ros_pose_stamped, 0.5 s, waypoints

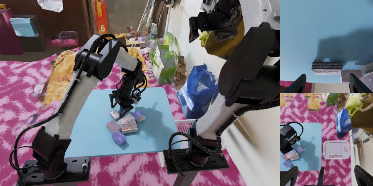R 277 -279 410, 50 -2 -87, -1 -100 1, 94. L 305 40 31, -22 36 -91, -86 -52 0, 73. Camera -255 11 649, 74 -10 -67, -10 -99 4
right_pose: {position: {x: 0.2768, y: -0.2794, z: 0.4101}, orientation: {x: 0.966, y: -0.004, z: 0.258, w: 0.007}}
right_gripper: {position: 0.0940}
left_pose: {position: {x: 0.3047, y: 0.0398, z: 0.0310}, orientation: {x: -0.851, y: 0.480, z: 0.186, w: 0.105}}
left_gripper: {position: 0.0728}

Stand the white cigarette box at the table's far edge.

right_pose: {position: {x: 0.2768, y: -0.2794, z: 0.4102}, orientation: {x: 0.966, y: -0.004, z: 0.258, w: 0.007}}
left_pose: {position: {x: 0.3042, y: 0.0434, z: 0.0170}, orientation: {x: -0.851, y: 0.479, z: 0.189, w: 0.106}}
left_gripper: {position: 0.0720}
